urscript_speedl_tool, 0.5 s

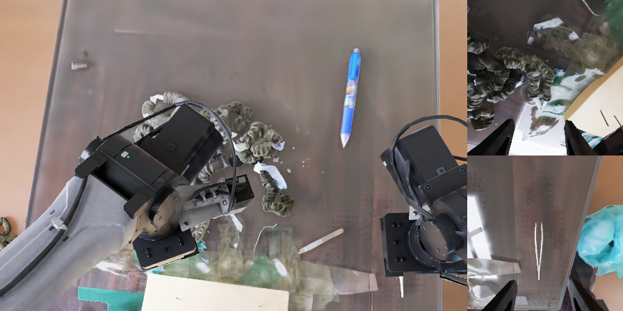R 198 776 100, 2 100 0, 100 -2 1, 56. L -114 775 126, 0 100 -3, 34 -3 -94, 55. Camera 840, -3 96 28, 100 4 0

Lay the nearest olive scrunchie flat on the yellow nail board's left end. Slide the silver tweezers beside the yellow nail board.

speedl(in_tool([0.001, 0.001, 0.007, -0.01, 0.01, -0.01]), a=5) # right
rq_move(147) # right
speedl(in_tool([0.000, -0.002, 0.008, 0.01, 0.02, -0.02]), a=5) # left
rq_move(135) # left
